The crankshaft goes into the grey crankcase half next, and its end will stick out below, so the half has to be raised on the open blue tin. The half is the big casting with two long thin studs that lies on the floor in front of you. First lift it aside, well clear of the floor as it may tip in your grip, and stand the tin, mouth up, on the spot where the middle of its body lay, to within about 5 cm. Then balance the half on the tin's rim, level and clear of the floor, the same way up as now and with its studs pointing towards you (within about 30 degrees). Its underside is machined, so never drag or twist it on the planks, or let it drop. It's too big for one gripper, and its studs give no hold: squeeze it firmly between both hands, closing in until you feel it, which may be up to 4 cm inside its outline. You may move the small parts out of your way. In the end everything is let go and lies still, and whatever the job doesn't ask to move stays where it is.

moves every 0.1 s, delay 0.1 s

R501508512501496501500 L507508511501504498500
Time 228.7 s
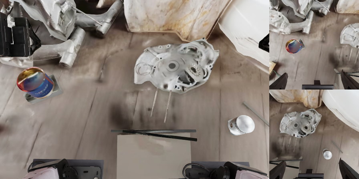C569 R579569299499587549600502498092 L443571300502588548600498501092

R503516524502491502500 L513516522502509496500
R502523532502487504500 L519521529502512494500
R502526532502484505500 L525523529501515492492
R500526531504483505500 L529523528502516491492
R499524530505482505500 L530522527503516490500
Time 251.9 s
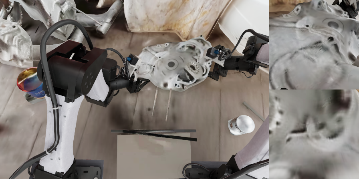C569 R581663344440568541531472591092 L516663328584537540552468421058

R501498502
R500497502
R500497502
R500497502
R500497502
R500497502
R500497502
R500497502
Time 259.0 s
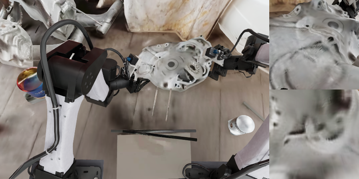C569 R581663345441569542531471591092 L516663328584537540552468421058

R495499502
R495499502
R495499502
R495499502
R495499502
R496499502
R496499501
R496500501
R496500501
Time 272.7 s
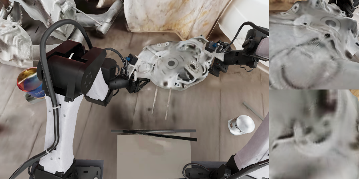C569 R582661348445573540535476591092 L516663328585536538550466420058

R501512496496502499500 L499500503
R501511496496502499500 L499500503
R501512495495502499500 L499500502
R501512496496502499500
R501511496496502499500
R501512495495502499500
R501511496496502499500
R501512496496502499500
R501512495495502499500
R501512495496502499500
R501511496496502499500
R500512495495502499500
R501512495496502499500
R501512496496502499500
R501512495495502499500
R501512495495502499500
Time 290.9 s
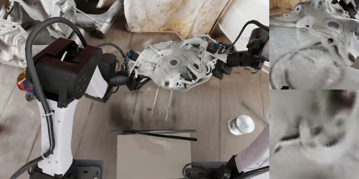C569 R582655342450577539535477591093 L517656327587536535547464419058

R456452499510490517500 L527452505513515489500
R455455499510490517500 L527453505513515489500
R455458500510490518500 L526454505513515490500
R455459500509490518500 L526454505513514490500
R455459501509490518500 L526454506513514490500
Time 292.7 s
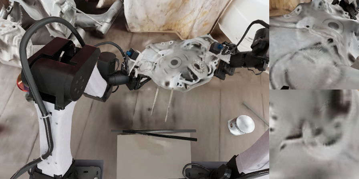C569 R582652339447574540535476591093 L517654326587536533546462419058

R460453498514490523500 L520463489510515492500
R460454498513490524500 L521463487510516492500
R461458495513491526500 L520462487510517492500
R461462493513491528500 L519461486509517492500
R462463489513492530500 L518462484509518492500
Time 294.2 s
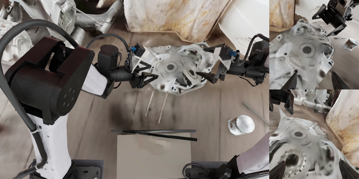C569 R567639332416534542534475590093 L523641322593529523532468411058

R514512500498504493500 L485524505493492505500
R514513499497504493500 L485523506493492505500
R526514501495507491500 L473524508492490506500
R539515503494511489500 L461523510491487507500
R548520505494514486500 L453525511492485508500
R556524505493517484500 L447525515495484508500
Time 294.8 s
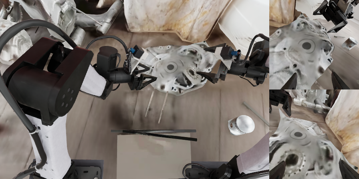C569 R570639333417534544537475589093 L519643321591532524536463414058

R546523503492514486500 L458524514496487507500
R541527502491514487500 L463530511496488507500
R539530502492513488500 L466532509496489506500
R540532500491514488500 L464536508495489506500
R535530497491512490500 L468536507494490506500
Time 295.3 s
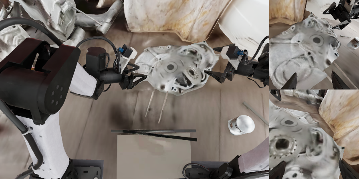C569 R579643335424540551544473586093 L511644324589533531542466416058

R531529497491511490500 L472540504493491506500
R528529497492510491500 L475542502492492505500
R527530497492510491500 L475543502492492505500
R527529496492510491500 L475542503492492505500
R527528495492510491500 L476539503493492505500
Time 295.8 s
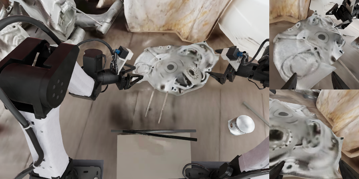C569 R581647336427543553546474585093 L508649324588534532544466417058

R527528495492510492500 L477538504493492504500
R526529494492510492500 L477538504493492504500
R525527493492510492500 L477536503493492504500
R524523493492509492500 L478532504493492504500
R523521493492509493500 L479529504493492504500
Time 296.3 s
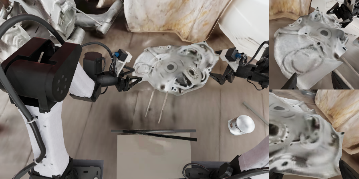C569 R583649337429544554548474584093 L507652324588534533544466417058

R523520493492508493500 L479529504493492504500
R523520493493508493500 L479529504493492504500
R523520493493508492500 L479529504493492504500
R523519493493508492500 L479530503493492504500
R523519493493508492500 L479530503493492504500
R523519493493508492500 L483525503494493504500
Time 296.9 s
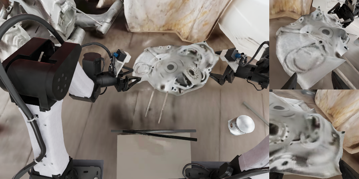C569 R583650337429544554548474584093 L506654324587535534546465418058

R523519493493508492500 L486521503495494504500
R523519494493508493500 L486521502495494504500
R523519493493508493500 L486521503495494504500
R523519494493508493500 L486521502495494504500
R523518494493508493500 L486521503495494504500
R523518494493508493500 L486521503495494504500
R523518494493508493500 L487521503495494504500
R523518494493508492500 L487521503495494504500
R523518494493508492500 L486521502495494504500
R519517494494507493500 L486521503495494504500
R515516495494506494500 L486521503495494504500
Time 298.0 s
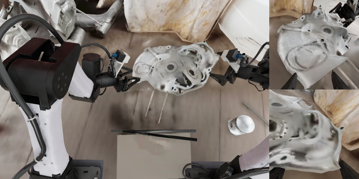C569 R585651337431546555549475583093 L506654324587535534546465419058

R515515495495505494500 L486521503495494504500
R515515495495505494500 L486521503495494504500
R515515495495505494500 L487521503495494504500
R515515495495505494500 L489518502496495504500
R515515495495505494500 L493512502498497503500
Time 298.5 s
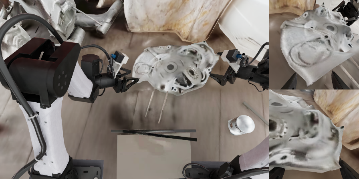C569 R585651336431546555550475583093 L504657325586538535549463421058

R515514495495505494500 L495508502499498502500
R512513496496504494500 L495508501498498502500
R508510497497503495500 L495508501498498502500
R505508498497502496500 L495508502498498502500
R505507498497502496500 L495507502
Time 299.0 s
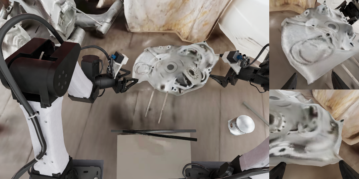C569 R587653336433549556551476582093 L503657324586538535549463421058

R505507498498502497500 L495506503
R504506498498502497500 L495506503
R504506498498502497500 L495506503
R504506499498502497500 L495506503
R505505499498502497500 L495505503
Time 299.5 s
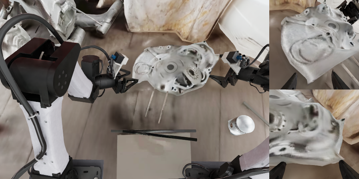C569 R587653335434549556551476582093 L503657324585539535549463421058

R505505499498502497500 L495506503
R503517500497502496500 L503513502502500500500
R503526501496502495500 L509518500504502500500
R501531499494502496500 L512522498503503500500
R499528500495500496500 L515517500
R497520504497498496500 L515510505
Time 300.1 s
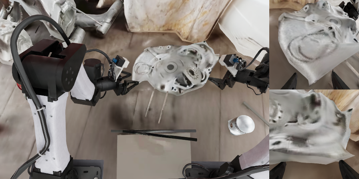C569 R587660335434552555552478583093 L505662324586537534547465419058

R497515507499497495500 L513508507
R498510510501496495500 L510507507
R500508509501497495500 L508508506
R499506508501496495500 L509507506498498501500
R497505507501495495500 L509507506
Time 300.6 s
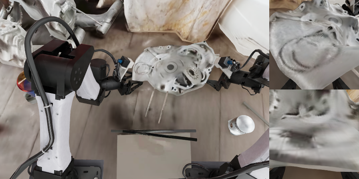C569 R585665336432552552549480585093 L509664325587536534546467417058

R497504508502494495500 L510507506498499502500
R497504507502494495500 L508507505498499502500
R499504505502496495500 L506507504498499501500
R500504504502497495500 L503507503
R501505504501498495500 L502507502497498501500
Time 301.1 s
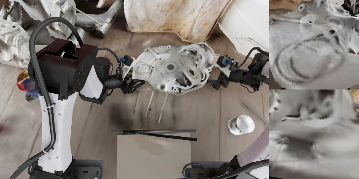C569 R584665337430552549545479587093 L511664327587537533546468417058

R501505504500498495500 L502506502497498501500
R501505504500499495500 L502506502498498501500
R501505504501499495500 L502506502
R501505503500499495500 L503506501
R500505502500499496500 L503505501
R501505502500499496500 L503505501
R500505502500499496500 L502505501
R500505503500499496500 L502505501
R500505502500499496500 L502505501
R500505502500499496500 L502505501
R500505502500499496500 L502505501
R500505502500499496500 L502505501
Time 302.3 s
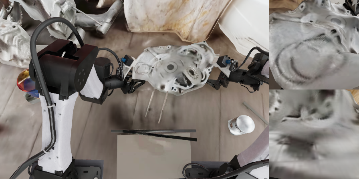C569 R584665337430552549545479587093 L511664327586537534546468418058

R500505502500499496500 L502505501
R500505502500499496500 L502505501
R501505502500499496500 L502504501
R502505501499499496500 L502504501
R502505501499500496500 L501504500
R503505501499500496500 L501504500
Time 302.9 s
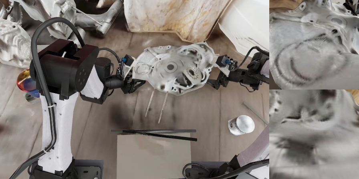C569 R583665337430552549544478587093 L512665327586537534547467418058

R503505501499500496500 L501504500
R503505501499500496500 L501504500
R503505501499500496500 L501504500
R503505501499500496500 L501504500
R503505501499500496500 L501504500
R503505500499500497500 L500504499
R503504500 L499504499
R503504500 L499504499
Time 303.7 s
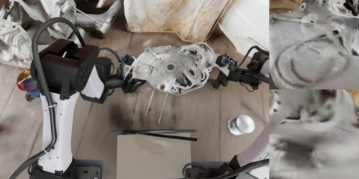C569 R583665338430552549543477587093 L512665327586537534547468418058

R503504500 L499504498
R499501501500499499500 L499504498
R493495503502497502500 L499504498
R490492503503496504500 L499504498
R492493502502497504500 L499504498
R495494501502498504500 L499504499
R497494500502499504500 L499504499
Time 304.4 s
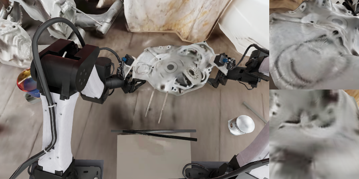C569 R582664339429552547540476588092 L512665327586537534547468418058

R497494500502500504500 L499503499
R497494500501500504500 L499504499
R496494499500500505500 L499504498
R497494499501500505500 L499503498
R497494499501500505500 L499504499
R497494499501500505500 L499504499
R497494499501500505500 L499503498
R496494499501500505500 L499503498
R496494499501500505500 L499503499
R496494499500500505500 L499504498
R496494499500500505500 L499503498
R497494499501500505500 L499503499
R497494500501500505500 L499504498
R497494499501500505500 L499504499
R497494499501500505500 L499504498
R497494499501500505500 L499503499
R497494499501500505500 L499503499
R497494499501500505500 L499503498
R497495499500500504500 L499504498
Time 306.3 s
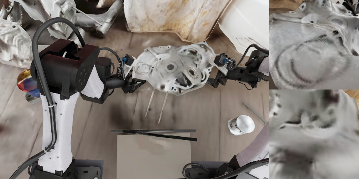C569 R581664339428551547540476588092 L512665327586537534547468418058

R498494500500500503500 L499504498
R499495500 L499504498
R499495501 L499504498
R499495501 L499503499
R499495501 L501502498498500500500
R499495501 L503498497499501499500
R499495501 L504496497500502499500
R500496501 L504496497
R500496501 L504496497
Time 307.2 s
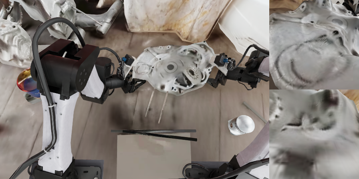C569 R581664338427550547540476588092 L512664327586537534547468418058

R500497501 L504496497
R501497501 L503496498
R501497501 L502497498
R501497501 L501497499
R501497501 L502497499
R501497501 L502497499
R501498501 L501497499
R501498501 L501497499
R501498501 L501497499
R501498501 L502497498
R501498501 L502497499
R501498501 L501497499
R501498501 L501497499
R501498501 L501497499
R501498501 L502497499
R501498501 L502497499
R501498501 L501497499
R501498501 L501497499
R501498501 L502497499
R501498501 L502497499
R501498501 L501497499
R500498501 L501497499
R500498501 L501497499
R501498501 L502497499
R499498501501499500500 L502496499499502501500
R497498500 L503495500498503502500
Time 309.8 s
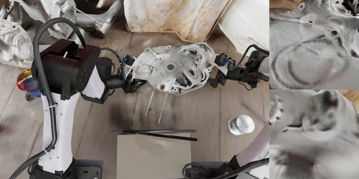C569 R580664338427550547541477588092 L513664327586538534546467418058

R497498500 L504494501
R496498500 L505494501
R495498499 L506495501503502500500
R494498499 L506495501
R495498498 L505495502
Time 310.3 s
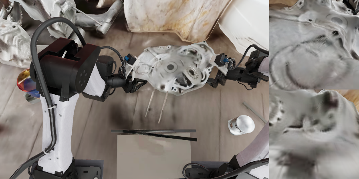C569 R580664338426549547541477588092 L514665326586540530545465418058

R495498498 L502495503
R495498498 L500495505
R496498498 L500495505
R496498497 L500495505
R496498498 L500495505
R496498498 L500495505
R496498498 L500495505
R496498498 L500495505
R496498497 L500495505
R496498498 L500496504
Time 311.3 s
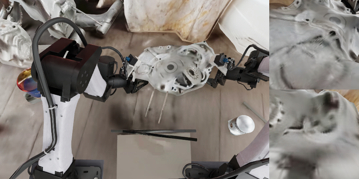C569 R580663338426549547541477588092 L515665326587540530545465418058

R497498499 L500496505
R497499499 L500496504
R497499499 L500496504
R497499499 L500496504
R497499499 L500496504
R497499499 L500496504
R497499499 L500496504
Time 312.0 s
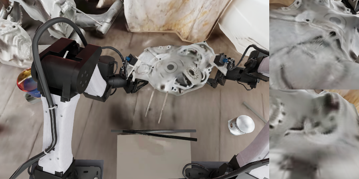C569 R580663338427549547541477588092 L515665326587540530545465418058

R498499499 L500496504
R498500499 L500497502
R498500499 L500497501
R498500499 L500498501
R498500499 L500498500
R498500499 L500498501
R498500499 L500498500
R498500499 L500498500
L500498500
R497498500 L501497500
R496497501501499501500 L503496499501501499500
R496497501 L503496499
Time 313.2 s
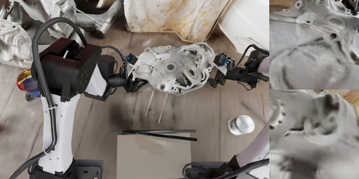C569 R580663338427550547541477588092 L515664327587540531545466417058

R496497501 L503496499
R496497501 L503496499
R496497501 L503496499
R496497501 L503496499
R497498500 L503496499
R497498500 L503496499
R497498501 L503497499
R497498501 L503497499
R497498500 L502497499
R497498500 L502497499
R497498501 L502497499
R497498501 L502497499
R497498500 L502497499
R497498500 L502497499
R497498501 L502497499
R497498500 L502497499
R497498500 L502497499
R497498501 L502497499
R497498500 L502498499
R497497501 L502496500
R498495501 L502495501
R498495501 L502495500
R498495502 L502495500
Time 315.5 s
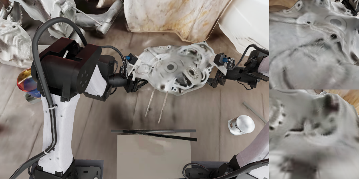C569 R580663338427550547541477588092 L515664327587539531545466418058

R498495502 L503496500
R498495502 L503495500
R498495502 L502495500
R498495502 L502495500
R498495502 L502496500
R498496502 L502496500
R499496502 L502496500
R499496502 L502496500
R499496502 L502496500
R499496502 L502496500
R499496502 L502496500
R499496502 L502496500
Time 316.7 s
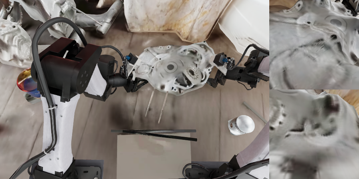C569 R579663338427550547540476588092 L515664327586540531545466418058

R499496502 L502496500
R499496502 L502496500
R499496502 L502496500
R499496502 L502497500
R499496502 L502497500
R499496502 L502496500
R499496502 L502496500
R499496502 L502497500
R493500499500499502500 L505506494499502500500
R488504497499498502500 L508514489497503500500
R487504496499498503500 L508515489496503500500
R482505494498497504500 L512511488497505499500
R476505491497496505500 L516508486497506498500
R476505491497496506500 L515508486497506498500
R472504490497495507500 L519505485498507498500
R469504489497494508500 L521503484498508497500
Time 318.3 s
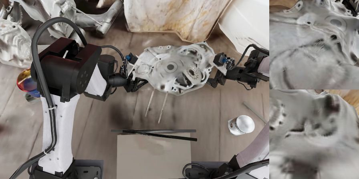C569 R579663338428550547540475588093 L515664327586540531545466418058

R466503489497493509500 L523502483498509497500
R466503489497493509500 L523501483498509497500
R463503488497493510500 L525500482499510496500
R460502487497492511500 L528498482499511496500
R458501486497492512500 L530496481499512495500
R455501485497491513500 L532495480500513495500
R455501485497491513500 L531495480499513495500
R455501486497491513500 L531495480500513495500
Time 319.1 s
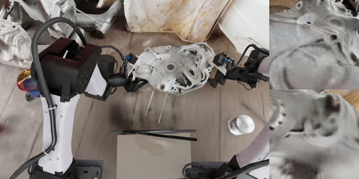C569 R579663338428551547540475588093 L515664327586540531545466418058

R456500486497491513500 L531495480500513495500
R456500486497491513500 L531495480499513495500
R456500486497491513500 L531495480499513495500
R455500486497491514500 L531495480500513495500
R455501486497491514500 L531495480500513495500
R456500486497491514500 L531495480499513495500
R452493485499490516500 L531486476500515493500
R449486485501488518500 L531476472501517491500
R449480489503488519500 L533474474502518491500
R449475492505487520500 L535472476503518490500
R450472494506487520500 L537471478504519489500
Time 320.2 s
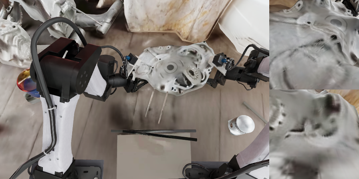C569 R579663338428551547540475588093 L515664327586540531546465418058

R450472492505488521500 L536468476504520489500
R450472490504488521500 L535465475504520489500
R449472489503489522500 L535463474505521489500
R449472489504489522500 L534463474505521488500
R449471489504489522500 L535462475505521488500
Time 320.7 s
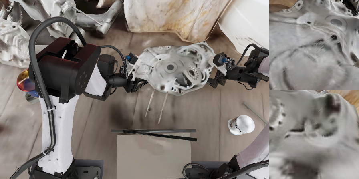C569 R579662337429552547540475588093 L515663327586541530545465418058

R449470489504489522500 L535461475505521488500
R450469490504489522500 L535460475505521488500
R450467490504488523500 L535459476505521488500
R449470490504488523500 L535461476505521488500
R449472491505488523500 L535463476505521488500
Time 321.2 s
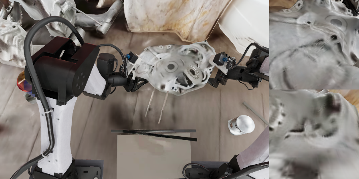C569 R579660337430553547541475588093 L515661326586541530545465418058

R449473491505488523500 L535464476506521488500
R449473491505488523500 L535465476506521488500
R449473491505488523500 L535465476506521488500
R449473491505488523500 L535465476506521488500
R449473491505488523500 L535465476506521488500
R449473491505488523500 L535465476506521488500
R449472488507487526500 L536463474505521488500
R449472485509487529500 L537461472505521488500
R453464486511487529500 L532459473505520488500
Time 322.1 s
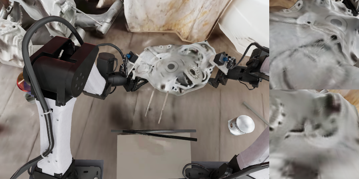C569 R579660337429552547541475588093 L515661326586541530545465418058

R456458486512488528500 L527459475505519488500
R457457487511489527500 L527458473504521488500
R457456487510490526500 L527457473504521488500
R456456486509491525500 L525457471504522488500
R456457484509491524500 L524459469504523487500
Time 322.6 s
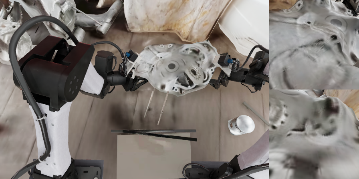C569 R579655334426545549542474587093 L514656325586542528544466417058

R455459482508492524500 L523460468504524486500
R455461480507492524500 L523462467504525486500
R453465479505492522500 L523459471505526485500
R452468478504492520500 L524455475506527483500
R450469479504491520500 L523457475506527482500
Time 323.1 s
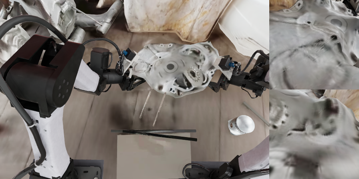C569 R576652329428543554547474584093 L511652323588542524539466414058

R449469479504491520500 L523458475505527482500
R448470479504490520500 L521463474504527481500
R449471478504490520500 L521467472502528481500
R448472479504490520500 L519473470500527480500
R448473480503490519500 L518478469499527478500
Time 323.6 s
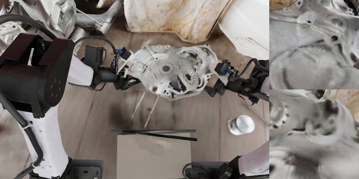C569 R572650324432543559551471581093 L506652322588543517534465413058

R447473480502489519500 L519476469500526476500
R447473481503488519500 L520476470499525475500
R446473482503487518500 L521476470499524474500
R445474482503486518500 L521476470497523474500
R446474484503485516500 L521477471497521473500
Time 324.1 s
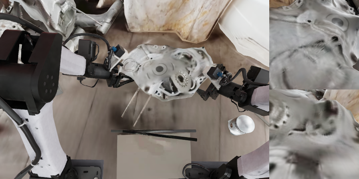C569 R565650321435542563557471577093 L500652324589545510528465411058

R447474486503484516500 L523476474499519472500
R452474488504484515500 L528476473499517471500
R455476488504484515500 L530475473499516472500
R458478488503484515500 L531476473498515473500
R458479488503484515500 L530477473497515474500
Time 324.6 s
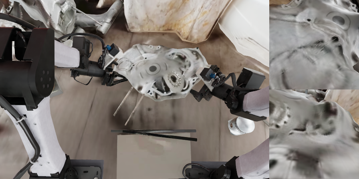C569 R560649320436541565558471576093 L495652325588546508526465410058

R459480489503484514500 L530479474497514474500
R460481489503484513500 L530481474497513474500
R461482490502484513500 L530483475497512475500
R462482489503484513500 L532482474496512475500
R465481490503484513500 L534481475496511474500
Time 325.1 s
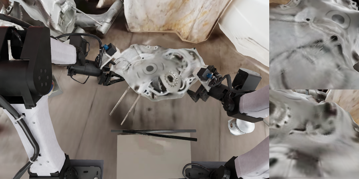C569 R557649320436541564559473576093 L492652325588548506525467409058

R467482490503484512500 L536480475496511474500
R467482490503484512500 L537481474495511474500
R467482491504484512500 L537481474495511474500
R467482491504484512500 L537480474495511474500
R468482491504484512500 L537480474495511473500
R468482491504484512500 L537480474495511473500
R468482491504484512500 L537480474495511473500
R460480487505481512500 L535480476493511474500
R451479483507478511500 L533480478492510475500
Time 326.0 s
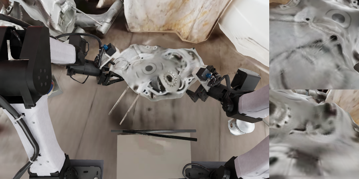C569 R556649320436541564559473576093 L491652325587548506525467409058

R449477484508478511500 L529480479493510475500
R448476485507479511500 L527480478494510475500
R448474486507479511500 L525472480497509475500
R449473488508480510500 L523464483501508475500
R450472488508479509500 L521463479500505475500
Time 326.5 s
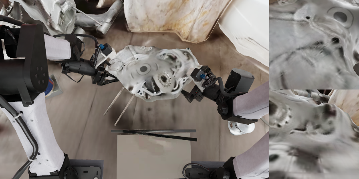C569 R550648319434540564558472577093 L485653324585552503525464410059

R451472488508479509500 L521463476499503475500
R452472489507478509500 L521462474499501474500
R451473488506478510500 L519463472498500475500
R451472489506477509500 L519464473500500475500
R452471489507477509500 L519464475501500475500
